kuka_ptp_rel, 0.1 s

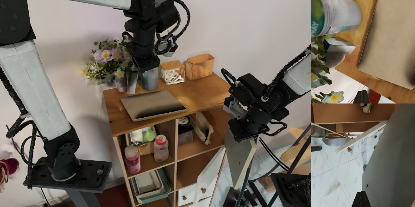R joints 38 87 23 -8 4 14, 196 -170 231, 28 13 -95, 41 -91 0, 0. L joints -41 91 76 -61 -26 17, 297 150 427, 44 20 -88, -71 -52 -47, 0. Camera -236 31 698, 79 12 -60, 11 -99 -5

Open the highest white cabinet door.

R: PTP_REL {A1 -3.98, A2 -1.55, A3 -1.37, A4 0.14, A5 -1.31, A6 -3.40}
L: PTP_REL {A1 0.26, A2 1.18, A3 -1.06, A4 2.12, A5 -0.15, A6 2.16}
